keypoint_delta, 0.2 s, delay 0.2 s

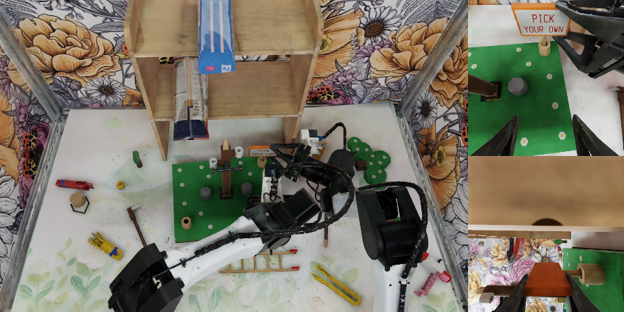R 115 807 515, -88 -1 47, 0 100 2, 43. L 91 816 376, -1 70 71, 100 0 1, 62. Camera 926, 1 85 53, 100 -1 0

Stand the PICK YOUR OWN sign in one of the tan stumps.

R500501500500479500500525500 L500500500504500500495500500
